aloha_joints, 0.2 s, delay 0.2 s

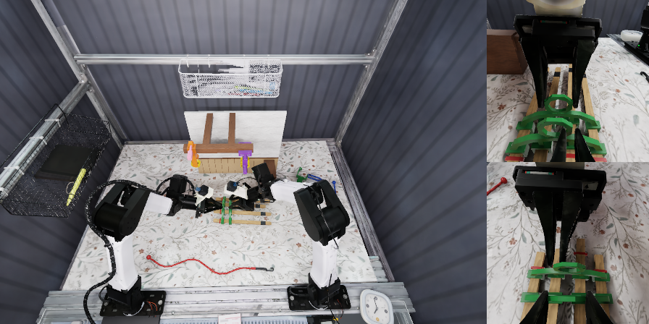R joints 24 111 63 -11 -48 -51, 334 -16 71, 1 82 -57, 100 -1 1, 34. L joints -18 117 50 24 70 39, 323 34 67, -5 -97 -24, -100 4 3, 6. Camera -131 -53 891, 64 -2 -77, -2 -100 0
[-0.308, 2.043, 0.879, 0.418, 1.218, 0.686, 0.06, 0.426, 1.940, 1.107, -0.193, -0.840, -0.891, 0.37]

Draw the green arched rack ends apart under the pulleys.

[-0.305, 2.028, 0.872, 0.403, 1.206, 0.699, 0.00, 0.426, 1.935, 1.106, -0.189, -0.839, -0.878, 0.00]
